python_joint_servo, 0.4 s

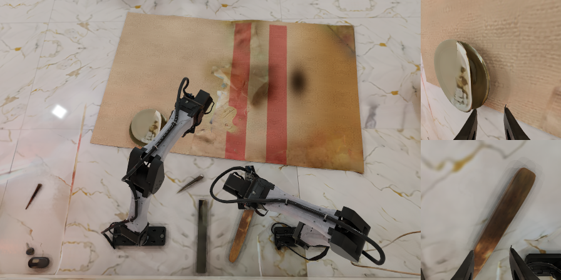R joints 61 82 57 -65 4 57, 123 -112 88, 6 -3 -100, 6 -100 4, 38. L joints -29 128 113 -77 -31 -21, 418 173 109, 24 46 -86, -8 -87 -49, 28. Camera -8 6 1112, 34 3 -94, 0 -100 -3
right.servo_j([1.056, 1.427, 0.987, -1.140, 0.076, 0.999])
right.gripper.move(0.038)
left.servo_j([-0.509, 2.236, 1.976, -1.336, -0.533, -0.367])
left.gripper.move(0.028)

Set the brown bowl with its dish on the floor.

right.servo_j([0.886, 1.527, 1.082, -1.109, 0.050, 0.399])
left.servo_j([-0.470, 2.227, 1.853, -1.199, -0.530, -0.321])
